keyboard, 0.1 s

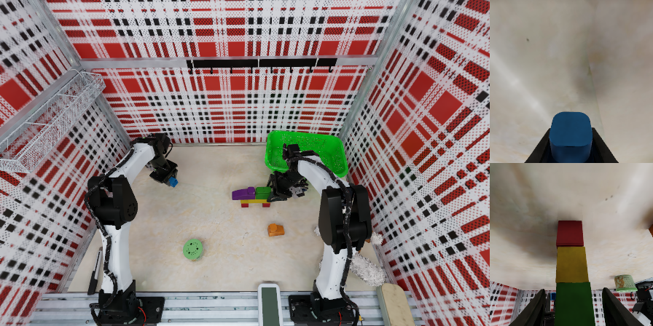R 93 710 427, -52 85 -1, 1 0 -100, 54. L -347 747 518, 1 100 4, 48 -4 88, 31. Camera 805, -1 77 64, 100 1 0

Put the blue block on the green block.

R> d1 r4 z17 L> w1 x31
